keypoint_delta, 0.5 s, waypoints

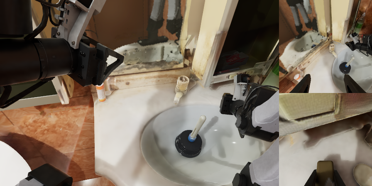R 348 524 438, 10 51 85, 99 0 -12, 26. L -65 207 293, 60 41 69, 76 0 -65, 59. Camera 543, 0 74 67, 100 0 0

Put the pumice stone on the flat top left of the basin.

R496499487504521486492523486 L500499499505499495500499503
